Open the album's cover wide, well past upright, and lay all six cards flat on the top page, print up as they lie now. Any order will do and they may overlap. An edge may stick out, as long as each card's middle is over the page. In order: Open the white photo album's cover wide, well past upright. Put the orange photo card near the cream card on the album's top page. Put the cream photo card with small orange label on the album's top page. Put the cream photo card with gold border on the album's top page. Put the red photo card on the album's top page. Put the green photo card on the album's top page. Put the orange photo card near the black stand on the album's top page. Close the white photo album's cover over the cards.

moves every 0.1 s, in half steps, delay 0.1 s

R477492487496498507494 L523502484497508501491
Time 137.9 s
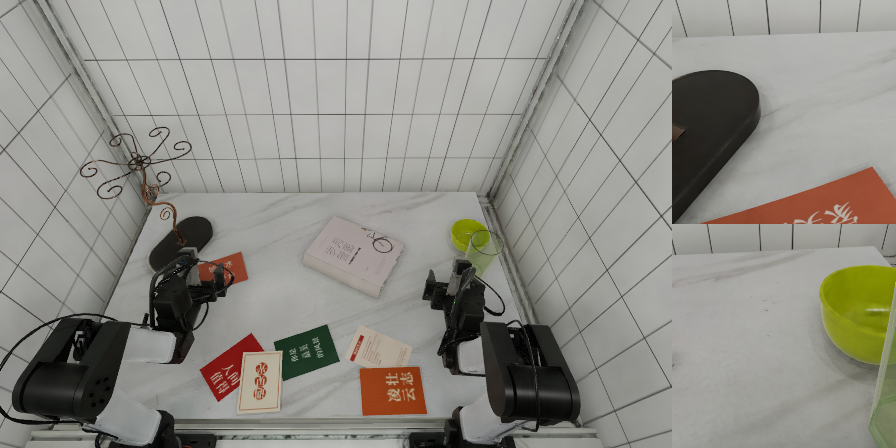C550 R569696375512525596599499488091 L412695380494527596600505505091

R455484473494494513494 L545504467494514501491
R434474459491492521488 L566504450493520503481
R431478452486494525491 L574498445495524504485
R434496447478498526495 L572498444495522504492
R458518458475502520500 L549502458495516504500
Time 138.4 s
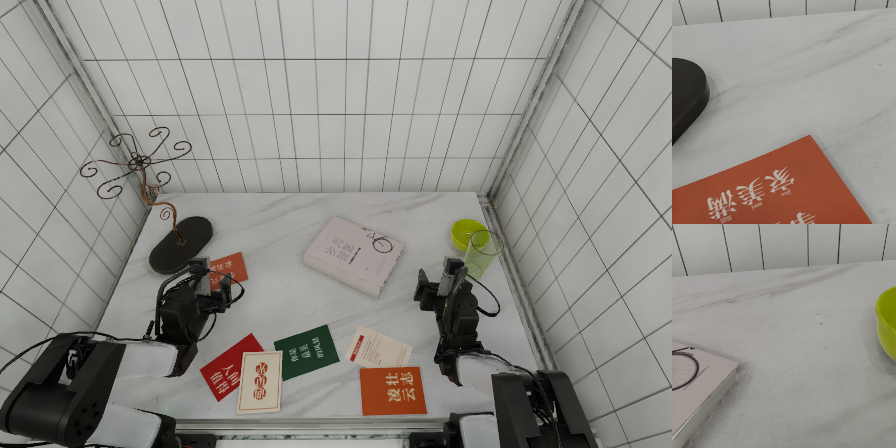C550 R557688370502524597600507496077 L423695373505530595600505493068

R460520459474502519491 L549506458492516505485
R455510459475502520491 L551508455492516505485
R439488455480500523495 L565508444491520503492
R457480467487502520500 L548506455492514505500
R466488468484504521490 L546510456492514505485
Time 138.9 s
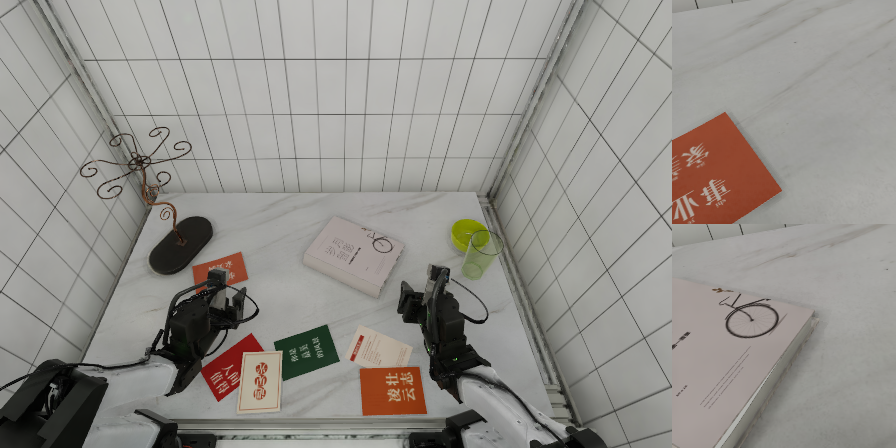C550 R544687361491535593598519502068 L436695363519534592597507477054

R467498467481504521490 L548512452491514503485
R453492462482502524495 L560514444489518502492
R464486472487502520500 L544508457492512502500
R481500481489504521491 L543510456492512502484
R494514484487502523491 L547512454491512503484
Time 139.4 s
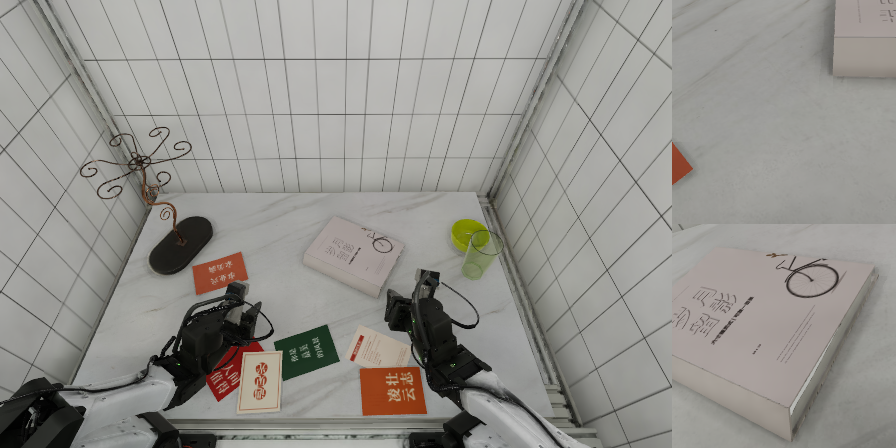C550 R535686355483542589595531503057 L448696354531538587593508464035

R491522485487498527495 L561508447491516503492
R488520485489496524500 L543502459493510500500
R493532486485492526491 L543498463493510500486
R494540487486490529491 L551490466496510499486
R496546488485488531495 L569486457495516497492
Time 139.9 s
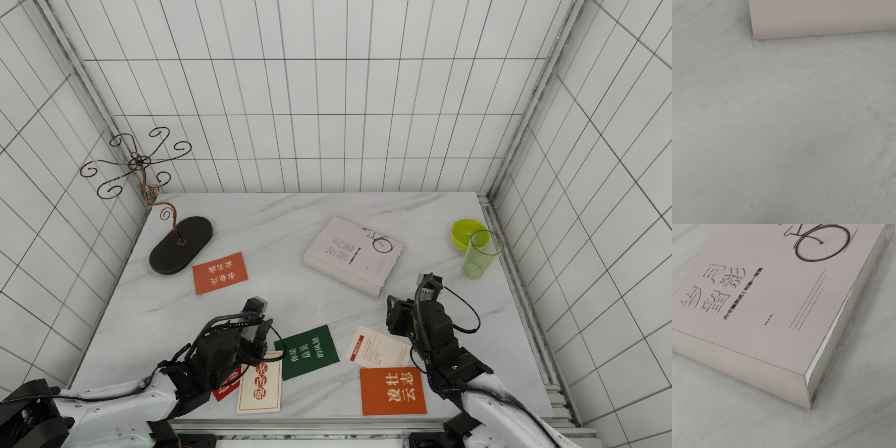C550 R534691352477547585590543501044 L458700344540545580587509451014

R488532490490488527500 L553484470498510496500
R480522494493486529491 L548492470494510498500
R482520495495486533492 L553496466493512500500
R486530496491486535500 L570494455493516500500
R484520495495486530500 L555492467496512499500
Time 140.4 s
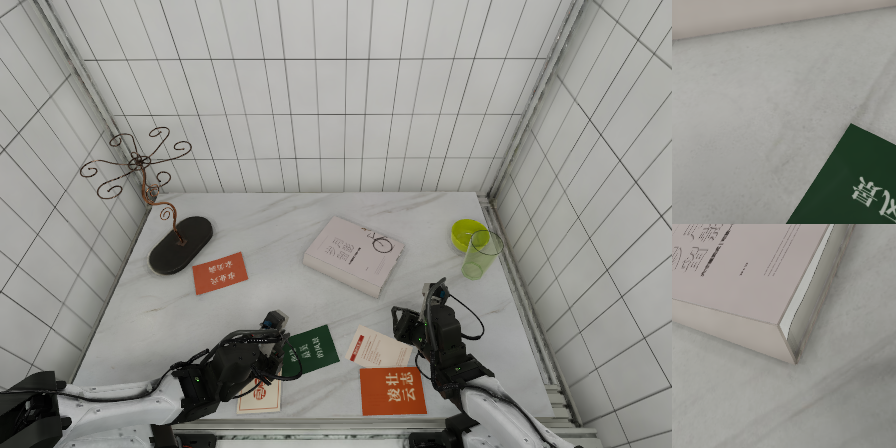C550 R535701350467553578583556498034 L470700335550549572579507440009

R481510500496484531493 L552492467496510499500
R482504505500484533493 L556492465494512498500
R487510508497484534500 L571492453494516498500
R485504505499484528500 L558490466494512498500
R487488516502484530500 L556490465494512498500
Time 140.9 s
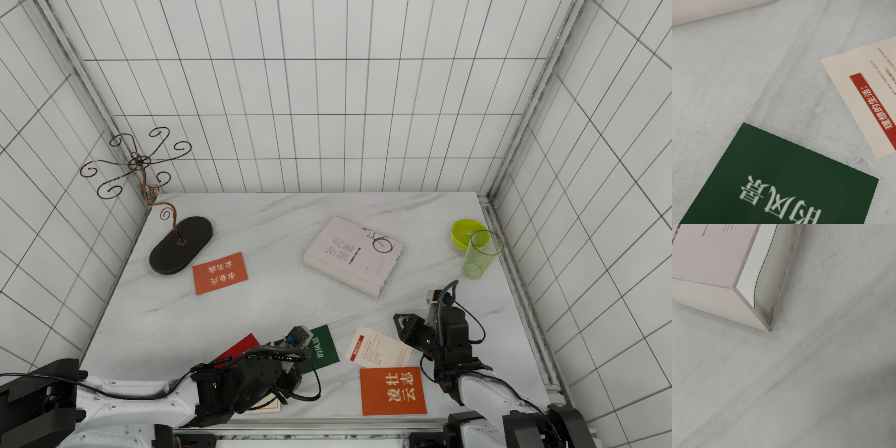C550 R536709350455554571573568494027 L483701325558552562570506429009

R493480526503482533500 L560492463494514498500
R499482535497482534500 L572494452491518499500
R494472532503484528500 L555494464494514498500
R496464543503480533500 L550492468492512497500
R503468550495478540500 L547492468492512497500
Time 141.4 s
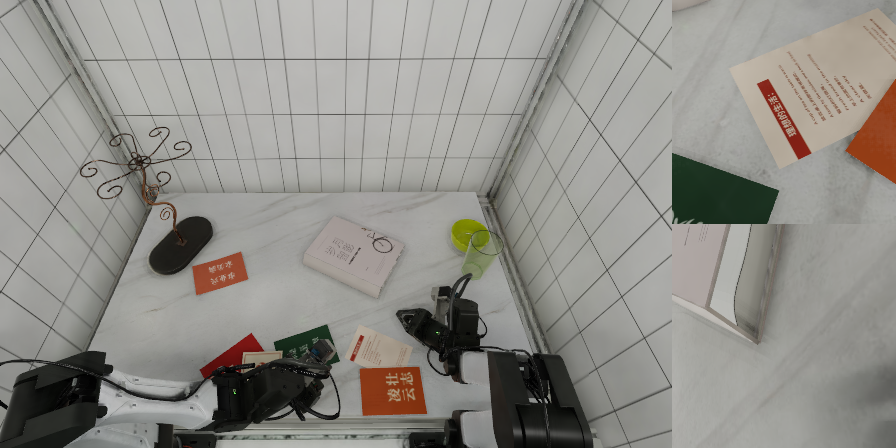C550 R538711354443550565560579492027 L493701317563555554562505422009

R512476558489476546500 L540492476494510498500
R507480548489476543500 L525492483497506498500
R498484525489474538500 L512492493
R494486513490478534500 L509494494
R495490508490480530500 L509492497
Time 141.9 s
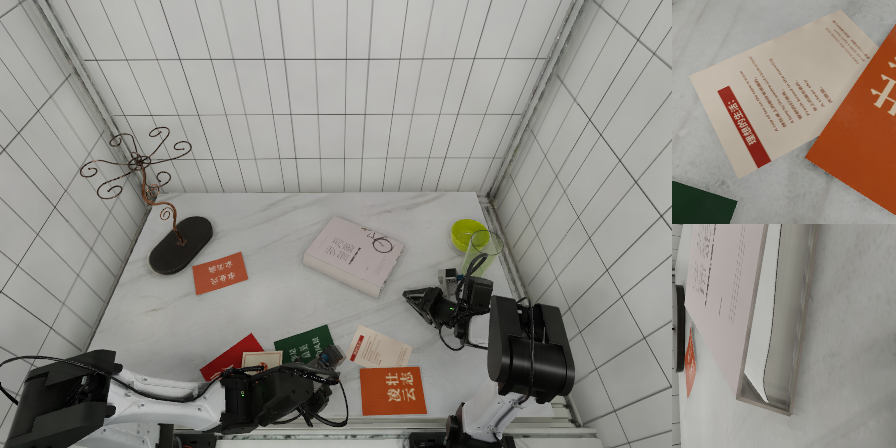C550 R542709366428539557542590490027 L498701314566557550559503419009

R496492507491484525500 L509492497
R498492506490486522500 L509492497
R498492506491486521500 L509492497
R498494503494488517500 L509492497
R499496502494490517500 L508494498
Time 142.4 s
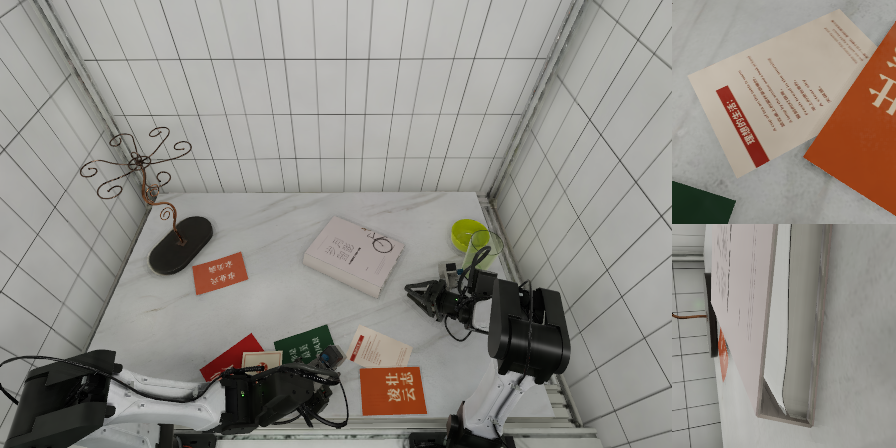C550 R543708370420533551531594487027 L498701314566557550559503419009

R499496502494490517500 L506496499
R499494502496492514500
R497494498498492511500
R495494492500494507500
R495496492498494506500
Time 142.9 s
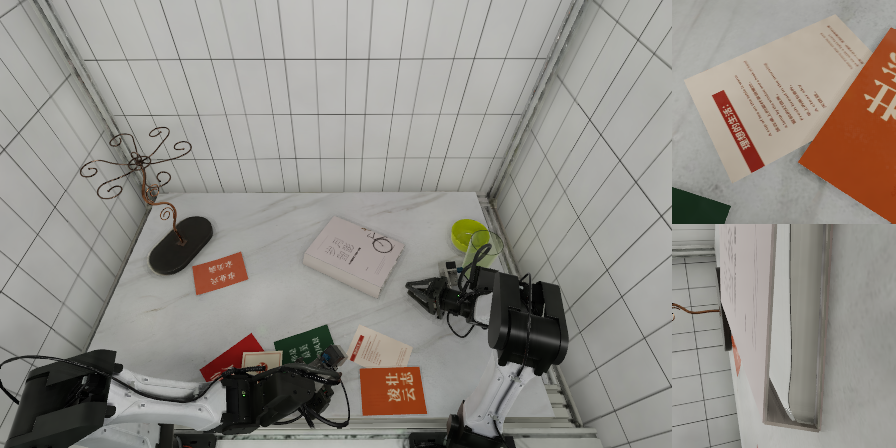C550 R544708371417530548526595485027 L499700314566556550559502419009

R496496495499494504500
R496496495499494504500
R498494496501496506500
R498494496501496506500
R498494496501496506500
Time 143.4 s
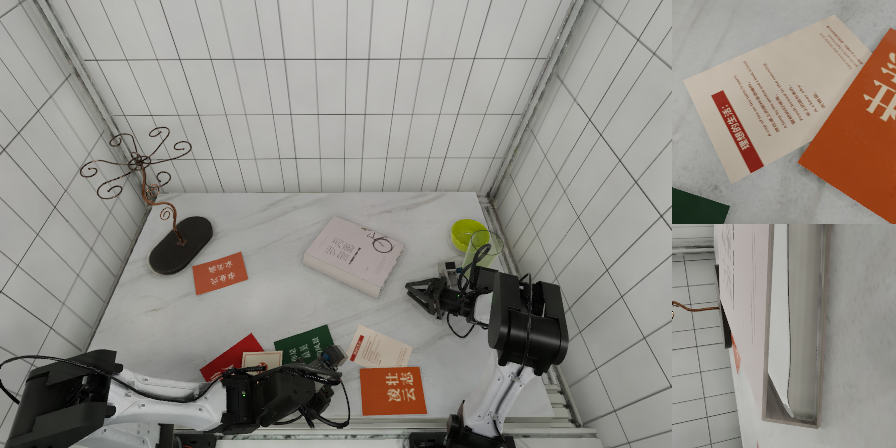C550 R544708371417530547526595485027 L499700314566556549559502419009

R498494496501496506500
R498494496501496506500
R498494496501496506500
R498494496501496506500
R497496498501496506500
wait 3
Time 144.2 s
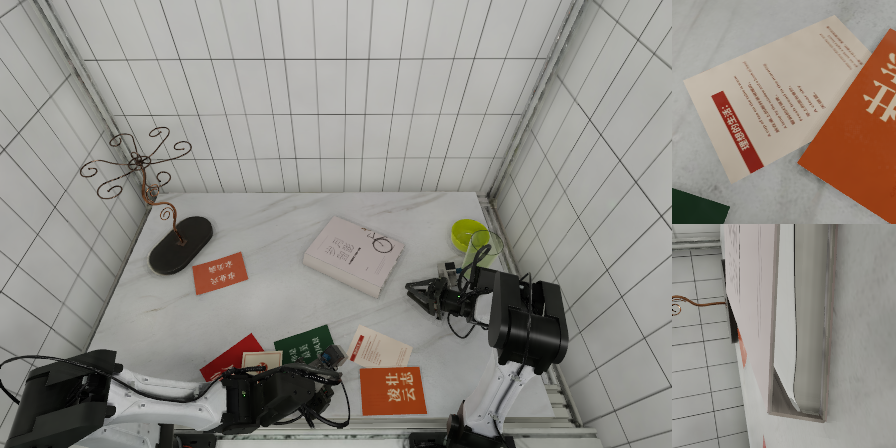C550 R543708370416528546524596485027 L499700314566556549559502419009

hold
hold
hold
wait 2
R483502508
R469506515
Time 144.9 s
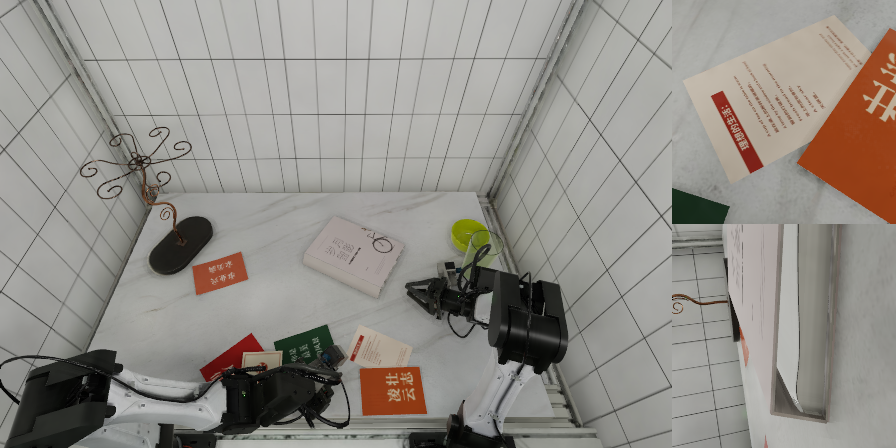C550 R543708370415528546524596486027 L499700314566556549559502419009

R471506515
R469510515
R476512515495506497500
R476514515495508497500
R480516513495508497500
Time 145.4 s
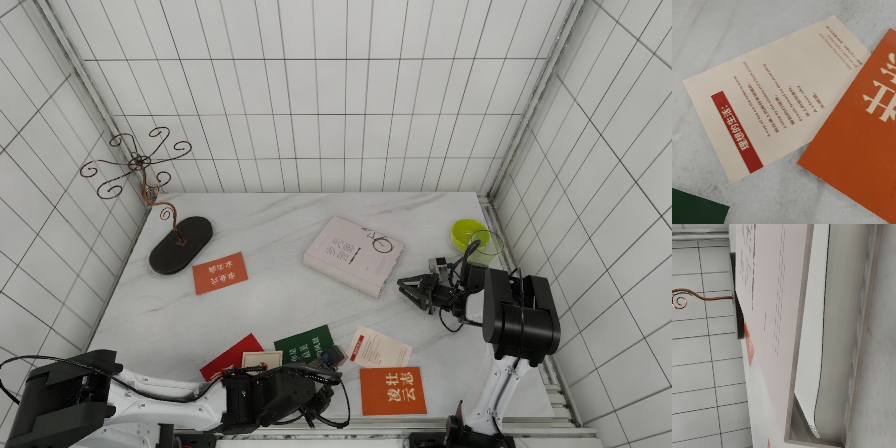C550 R538707373414526544523597488027 L499700314566556549559502419009

R482514512495508497500
R488514511495508497500
R488512511495508497500
R488512511495508497500
R486512510495508497500
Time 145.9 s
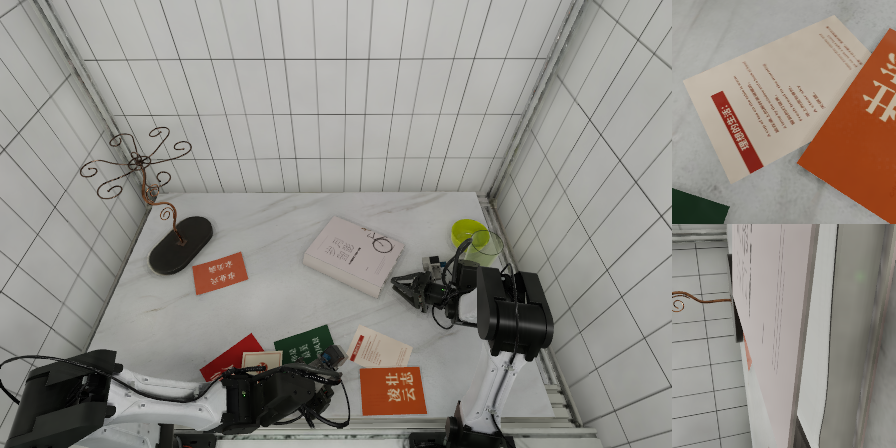C550 R534708375414526544523597488027 L499700314566556549559502419009

R492512509498506496500
R497510508498506496500
R501510506498508496500
R501506506498508496500
R501506506498506496500
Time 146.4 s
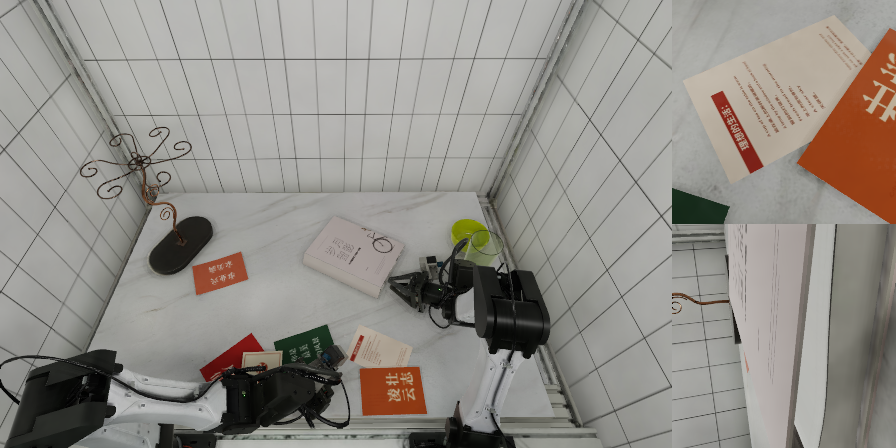C550 R533709375414526544523596487027 L499700314566556549559502419009

R501508503497506498500
R501508503497506498500
R501508503497506498500
R501508503497506498500
R499508502497506498500
R500508500497504498500
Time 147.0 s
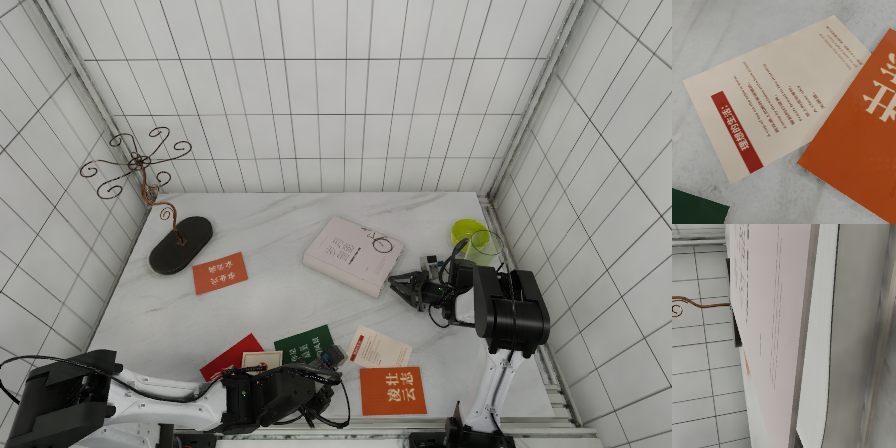C550 R533709376415526545523596487027 L499700314566556549559502419009

R498508499
R498508499
R498508499
R498508499
R498508499
R498508499
R499508497
R499506497
R499506497
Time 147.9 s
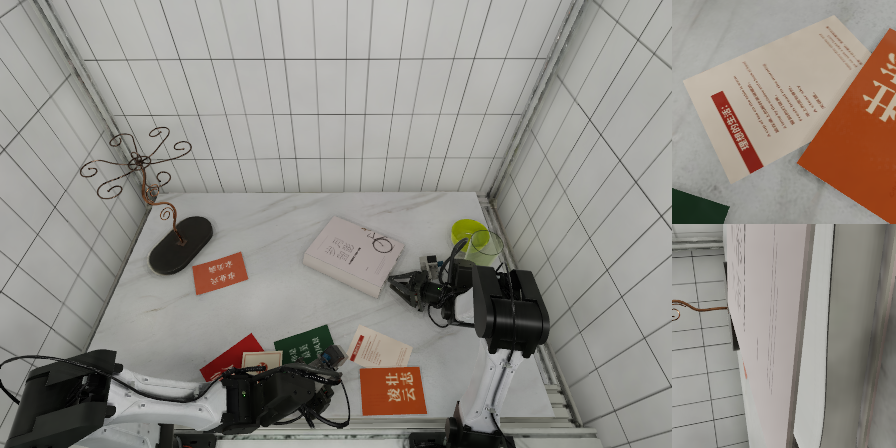C550 R533709376415527546524596486027 L499700314566556549559502419009

hold
hold
R496502499
R493502500498502499500
R488502504
R484500506499502497500
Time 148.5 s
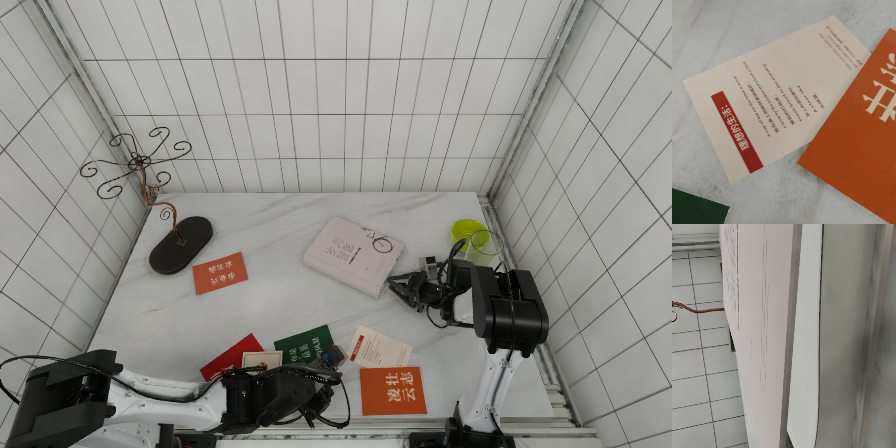C550 R532710376416528546524596485027 L499700314566556549559502419009

R483498508
R485498509501502496500
R492500509501502498492
R497502508500502500492
R503504507501502503487
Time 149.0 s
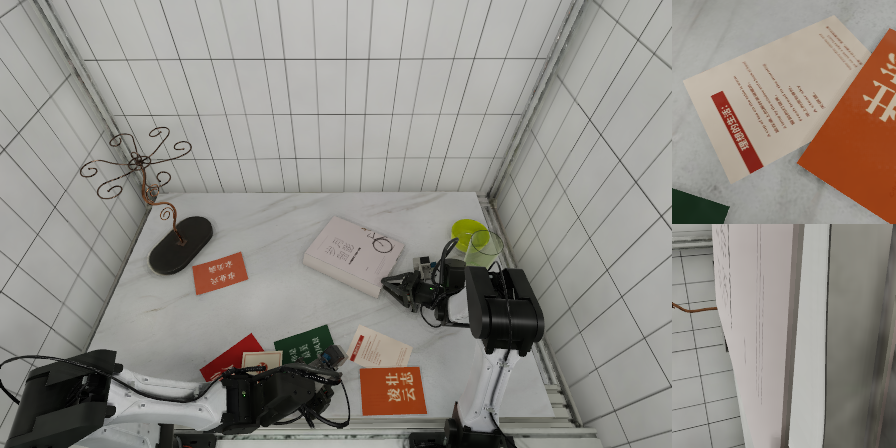C550 R528711376416530545525595483022 L499700314566556549559502419009

R503506507502502504490
R501504506503502502492
R499510504
R499510502499502502500
R496510502
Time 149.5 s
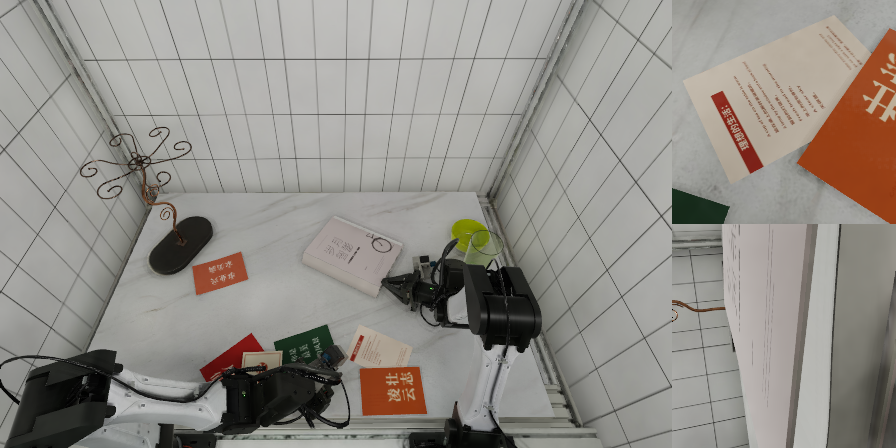C550 R528710377415527546523596486007 L499700314566556549559502419009

R496504502508500495500
R499498502517496492500
R500496500531494485500
R500492500544492481500
R500490500552490474500
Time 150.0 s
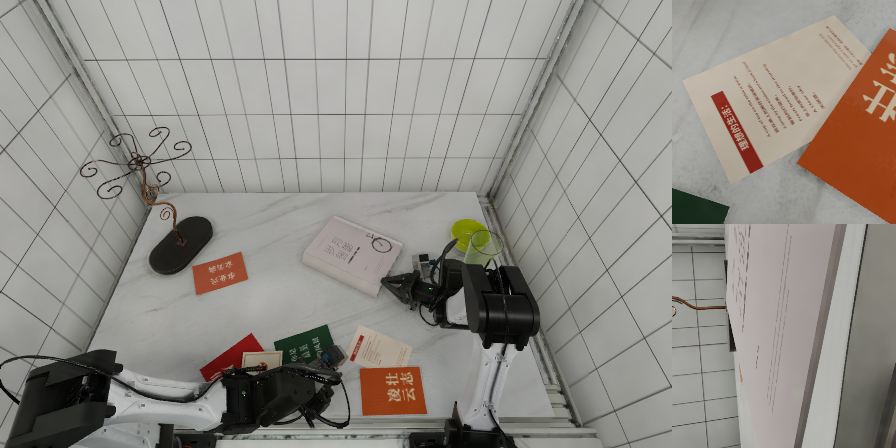C550 R528710378415526547526596494006 L499700314566556549559502419009

R502490501556488472500
R499488502560488470500
R500488500561488468500
R500488500561488468500
R498490499561488468500
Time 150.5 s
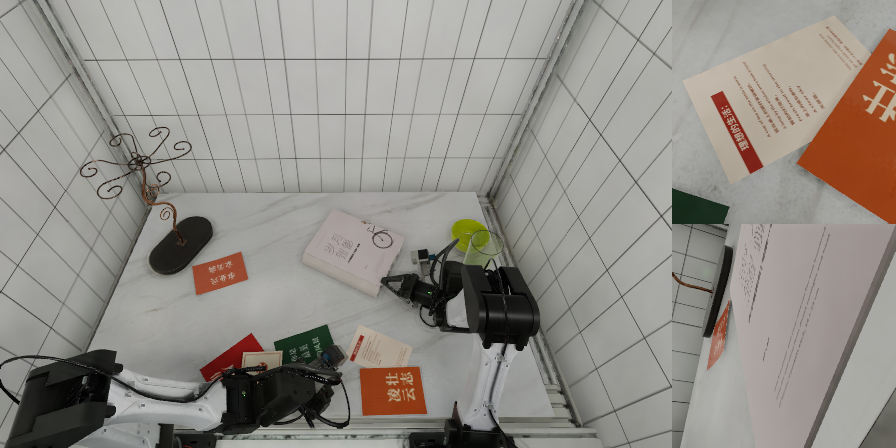C550 R528709377416524548538589523007 L499700314566556549559502419009

R498490499562488467500
R497490498562488467500
R497492498561488466500
R498494496560488467500
R496494495558486466500
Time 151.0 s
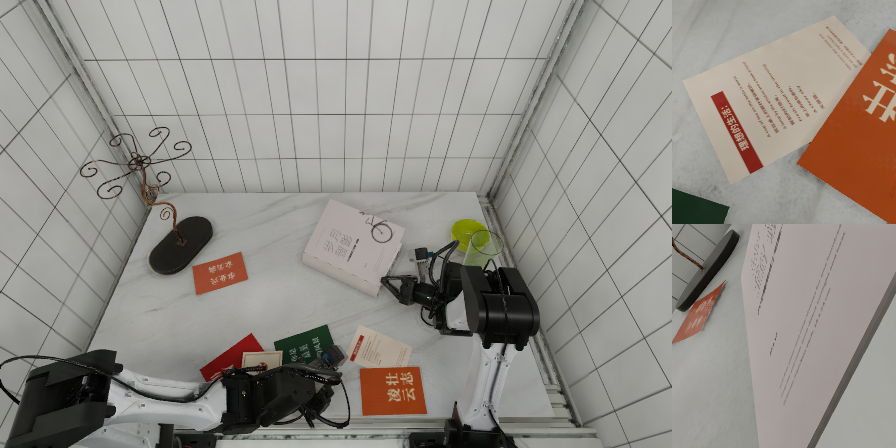C550 R527708377416521550548569553008 L499700314566556549559502419009

R497496493558486466500
R497498493556486465500
R495498492556486465500
R497500491555486464500
R495500490552486465500
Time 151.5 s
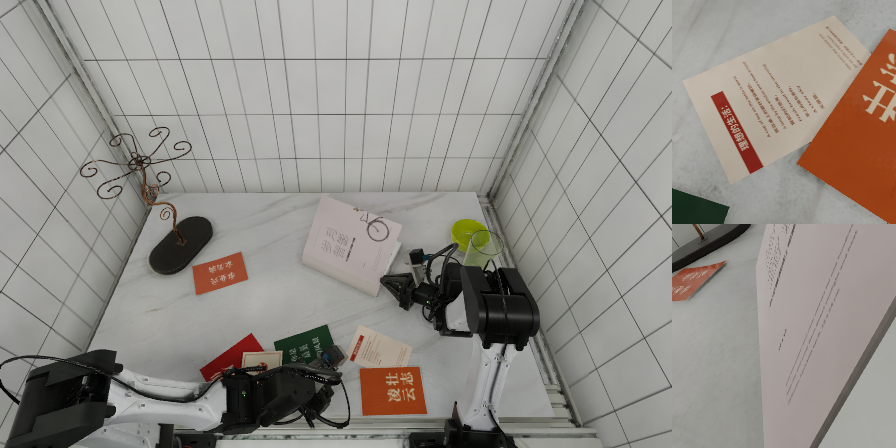C550 R527706376415519549552539576008 L499700314566556549559502419009

R495502490552486465500
R495504490550486463500
R496506488548486462500
R496506488546486463500
R496508488546488463500
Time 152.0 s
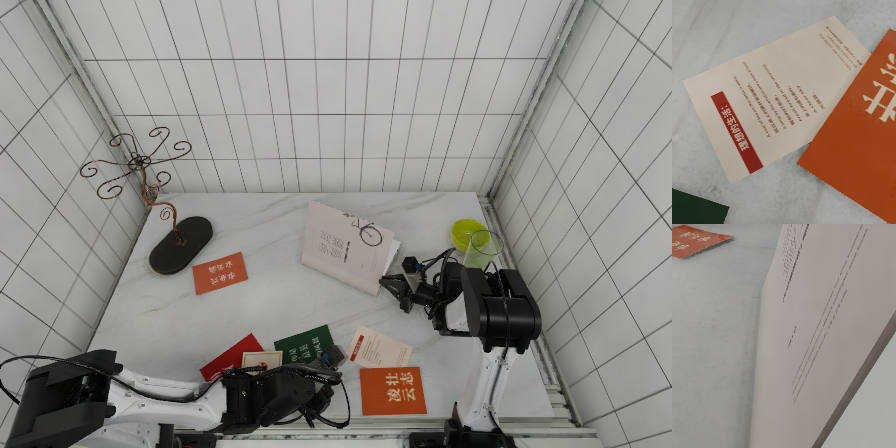C550 R526705375414520547548502588008 L499700314566556549559502419009

R498508489547492461500
R498510489545494460500
R499510490545498460500
R498510492545498460500
R500510493545500460500
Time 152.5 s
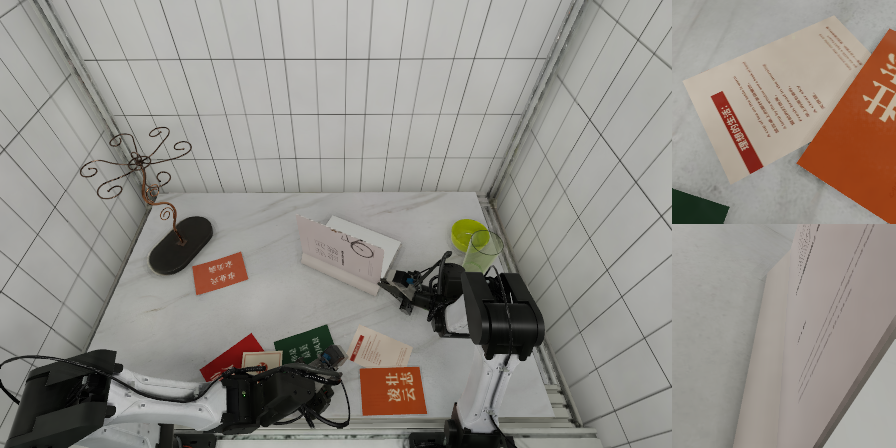C550 R525706373416523549540466585007 L499700314566556549559502419009

R500510493545500460500
R502510494547500461500
R502508494548500462500
R501504496550500463500
R499504494550498463500
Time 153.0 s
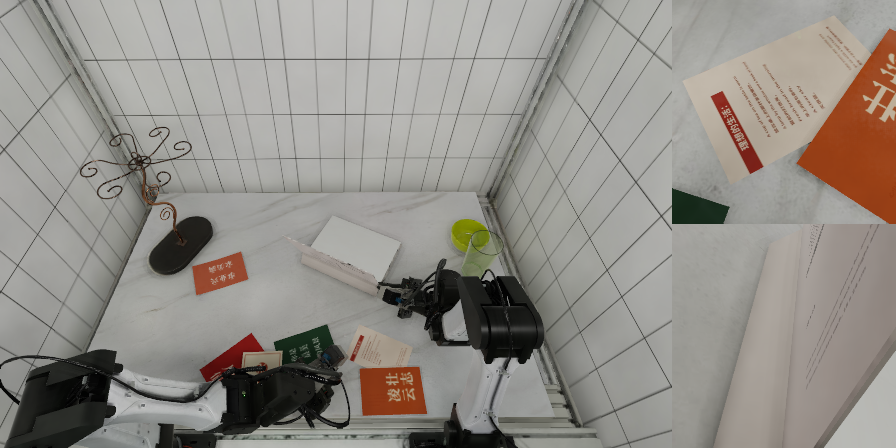C550 R525708372421527556528435571007 L499700314566556549559502419009

R499504494549498465500
R501504496548496467500
R499506497547496468500
R499504497536496474510
R499504497528498480510
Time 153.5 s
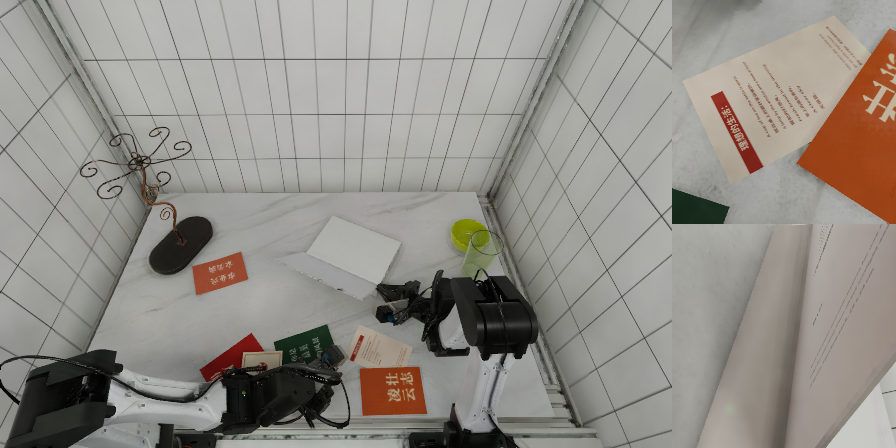C550 R525709372426525562512414549008 L499700314566556549559502419009

R517494489519498486514
R534484484513500492509
R530484486508500495505
R531474485506498499500
R524474482504494501500
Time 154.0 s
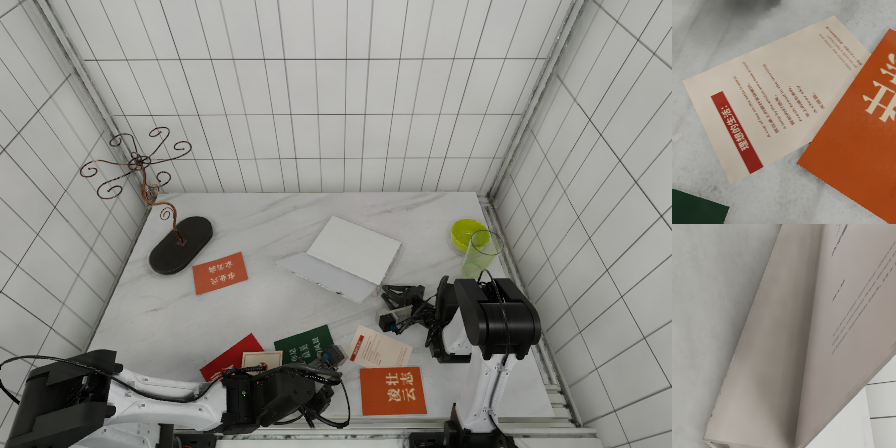C550 R528709370428525565506409542024 L499700314566556549559502419009

R525476476502494501500
R524480478502494501500
R516484479500494500500
R513488480500492500500
R510488480499494502500
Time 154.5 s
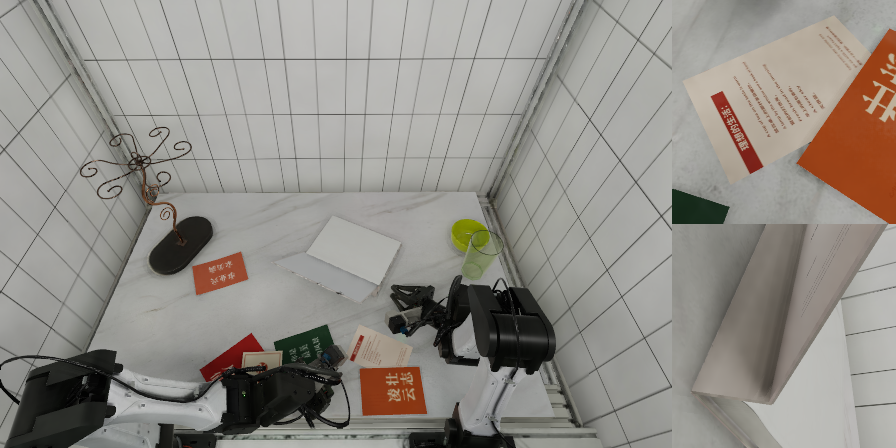C550 R533706368428525565505409540024 L499700314566556549559502419009

R508490484499494502500
R508490484499494502500
R510486485
R509488487
R503488488
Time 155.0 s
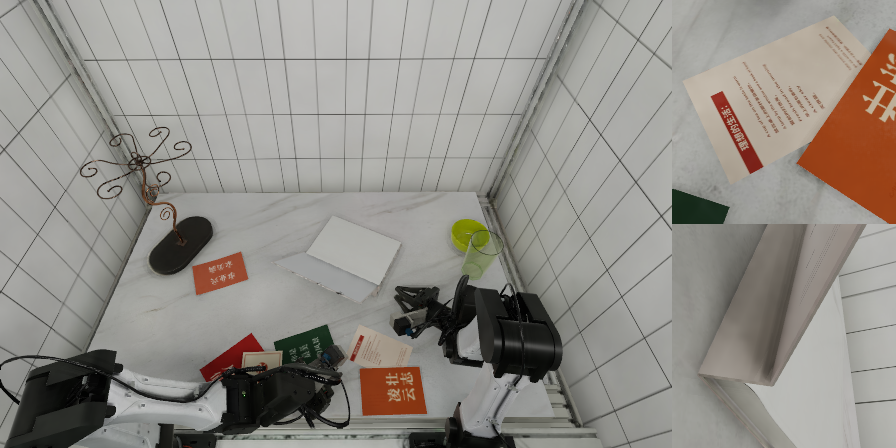C550 R536705366428525565505409541024 L499700314566556549559502419009

R499492487
R498492489
R499492490
R500490493
R500490493
R500490493
R500490493
R500490493
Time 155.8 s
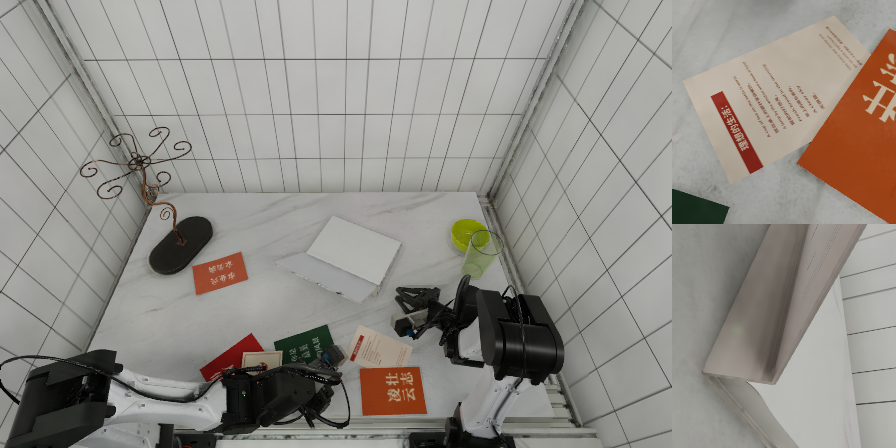C550 R536705365427525564505409541024 L499700314566556549559502419009

R499492494
R499496494
hold
hold
hold
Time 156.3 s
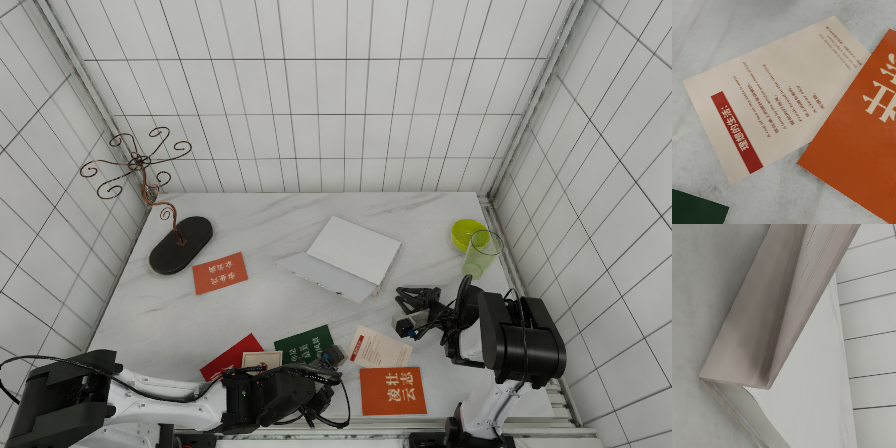C550 R536704365426524563505409541024 L499700314566556549559502419009

hold
R526500500 L525500495495498504500
R554500502 L553502489491496511500
R561500502 L576502485487494516500
R548496503 L575510484486492522500
R531498496502492501500 L559520486485490526500
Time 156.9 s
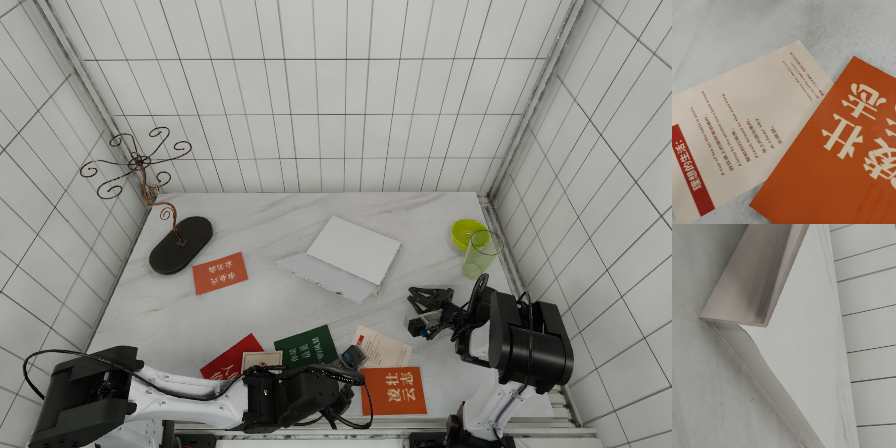C550 R545704365429525566506409541024 L511698312566559547558500418009

R519500496500492500500 L533528490488490526500
R508500495500494500500 L520530491488490526500
R503498499 L510530495491490525500
R499496502 L513526494492492523500
R499496504 L510522495494492520500
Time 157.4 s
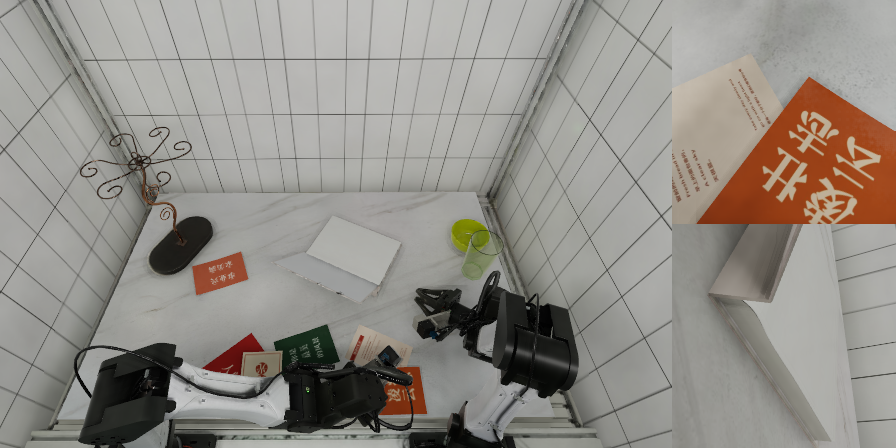C550 R548705364427525564505409541024 L523698309559568544560499420009

R501494506 L502522497495494518500
R501494506 L498520499496494517500
R501494506 L497520501497494515500
R503494507 L496518499497494512500
R503494507 L497518498497494512500
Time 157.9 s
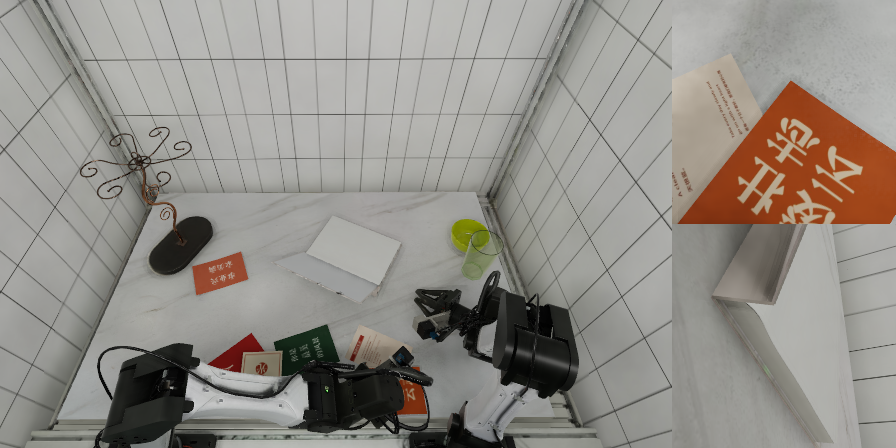C550 R548705364427525564505409541024 L527699308555572542561499421009

R503494507 L498516499497496512500
R500494507 L500514500498496513500
R500494507 L494514501500496512500
R500494507 L488516500500496512500
R501496506 L484518502501496510500
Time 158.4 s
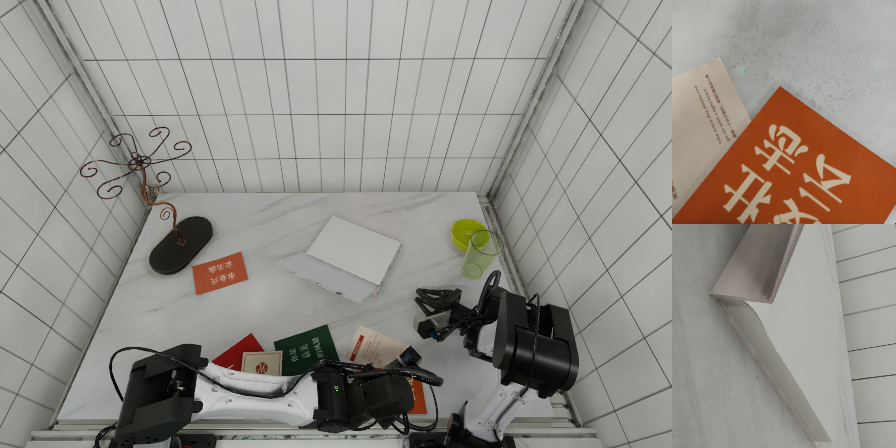C550 R548705364427525564505409541024 L530699307553574542562500422009

R499496504 L486516503499496509500
R499496504 L488514504500498507500
R499496504 L488514504500498507500
R499496504 L488514504502498508500
R499496504 L488514504502498508500
R499496504 L488514504500498507500
R499498504 L488514504500498507500
L488514504502498508500
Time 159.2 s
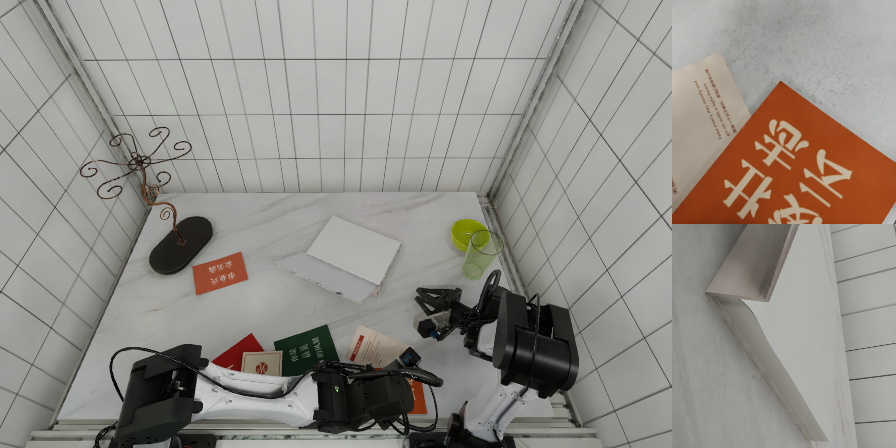C550 R549704365427524564505409540024 L529700307553574542562500422009

L488514504502498508500
L488514504500498507500
L488514504500498507500
L488514504502498508500
L488514504502498508500
L488514504500498507500
L488514504500498507500
L488514504500498507500
L488514504500498507500
L488514504502498508500
L488514504500498507500
L489512502500498507500
L491510503501498506500
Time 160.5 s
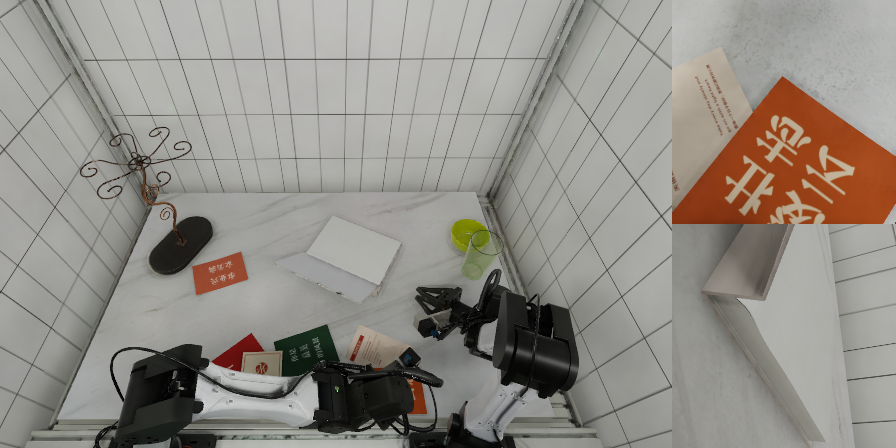C550 R549704365427524564505408540024 L529700307552575542562500422009

L491508503
L492508505
L492508505
L492508505
L492508505
R499498497495506504500 L501528510
R499494497488512507500 L507546514
R500492493480524513500 L514564519
R503490492472534513500 L517568521
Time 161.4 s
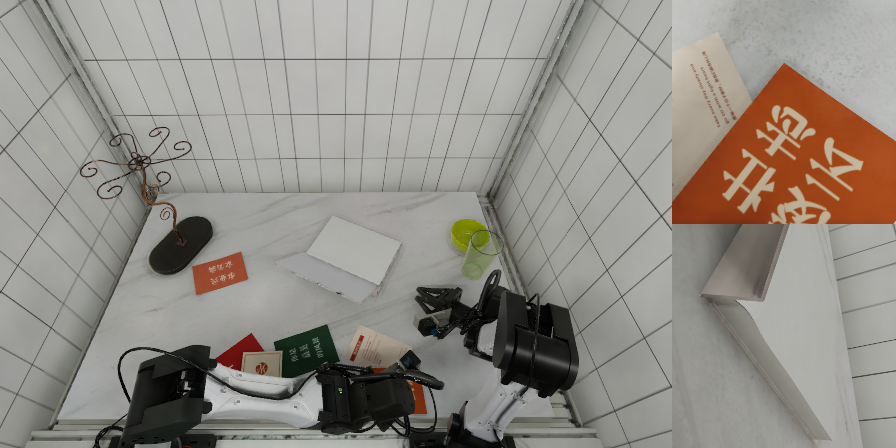C550 R549704364427524564509411544024 L529705307549576541562502422009

R502486494470542514500 L514552519
R506484499467546514500 L510540514
R509492497463548516500 L507528507
R512500496459550519500 L506522506
R514508493455552521505 L501524506
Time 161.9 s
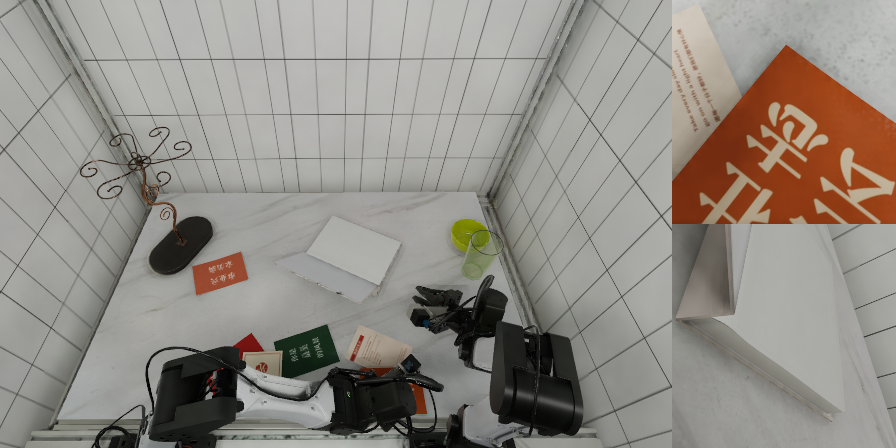C550 R547699363439529573526420554024 L531715309549576542563502423009

R514512490453552522505 L498526503
R516514487453554522500 L492532502501502503500
R517516485452554519500 L486536500498502506500
R517518485452554519500 L478538500498502511500
R520516487452554519500 L468546498497502515500
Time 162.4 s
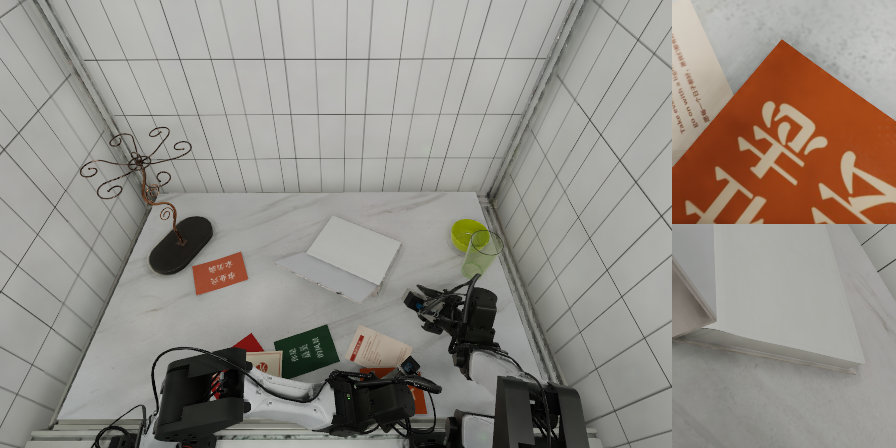C550 R546697361453540579550439561029 L531717309550575542563501423009

R523508491455554518500 L455546499497502515500
R523502491457554518500 L442548501499502516500
R522502488459554516500 L417548499498502518500
R521500485459554516500 L397546500496502521500
R521500485460554514500 L376548500495502526500
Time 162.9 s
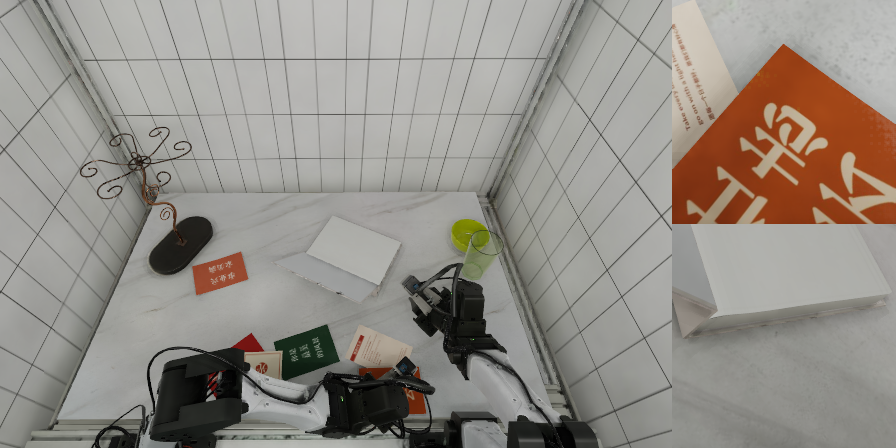C550 R545697359467556576572463558029 L530717309554572543563499423009

R523496484460554514500 L371548500495502526500
R521496483462552514500 L381544496495502526500
R521494483462552514500 L390542493495504523500
R519498481462552514500 L418520494496504521500
R519500481461550513500 L439500494495504518500
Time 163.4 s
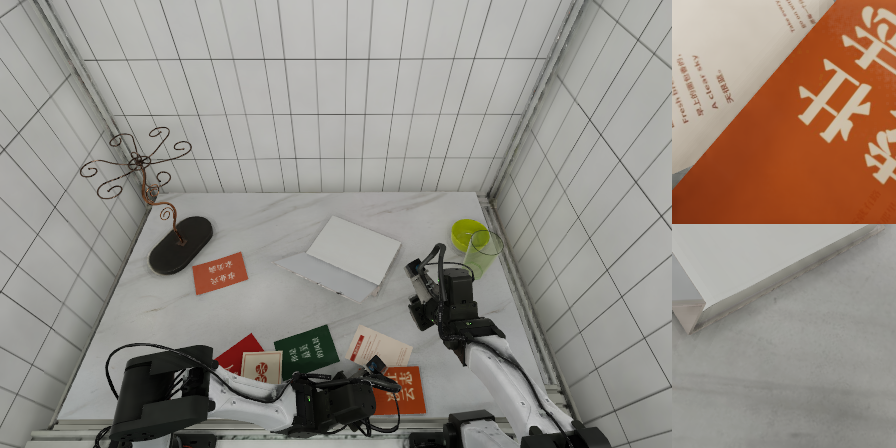C550 R545694358479570568589485543029 L515717310552573544564500424009

R519502481471538508500 L457500493496504517500
R518500483479530503500 L470486495497504512500
R515500484486524500500 L483472496497504505500
R513496492488520500500 L491462499
R511492498494516498500 L502454501501504496500
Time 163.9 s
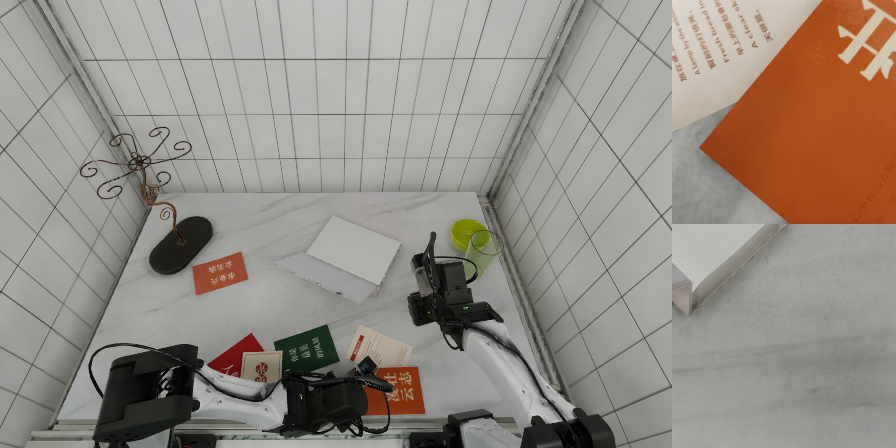C550 R546695355485580558596499527029 L508717309546578543564504423009

R513492499495514497500 L508452503500504493500
R510490499498512496500 L508454503501504491500
R511490502499508494500 L508460503502504494500
R511490502501508496500 L509458504502502494500
R511490502502506494500 L511456502502502494500
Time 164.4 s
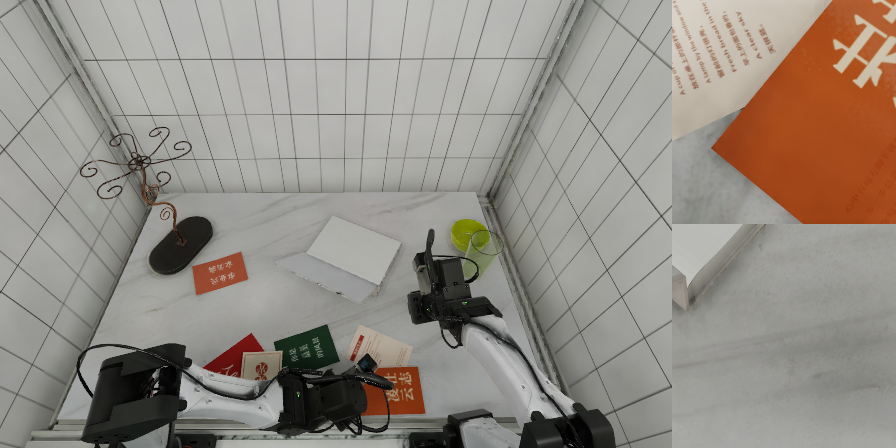C550 R546695354486583555598503521029 L508714309547578542564504423009

R511490502502506494500 L511456502501502491500
R509488504502504494500 L508460503501502491500
R510488507504504493500 L506466502500502493500
R510488507504504493500 L506470502502502494500
R511490505504504493500 L506470502502502494500
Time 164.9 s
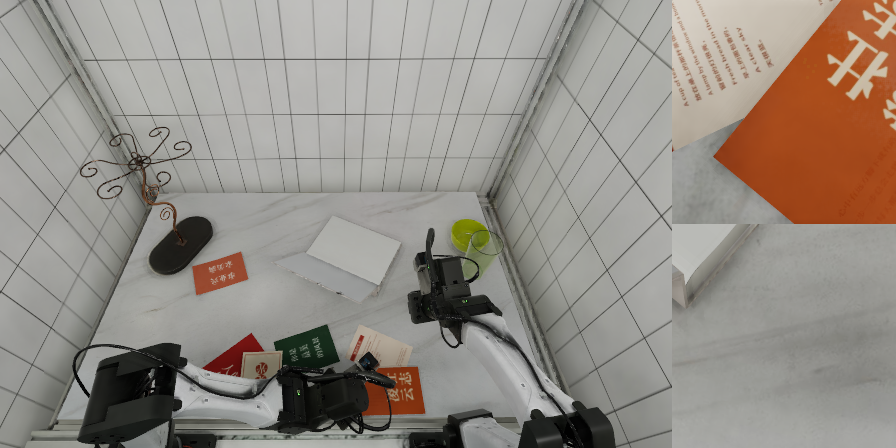C550 R546695354486583553598504519029 L509712309547577542564503423009

R511490505504502493500 L508470503502502494500
R509490504505502492500 L508470503502502494500
R511490505505502492500 L508470503500502493500
R511490505505502492500 L506472502500502493500
R509490504504502493500 L506472502502502494500
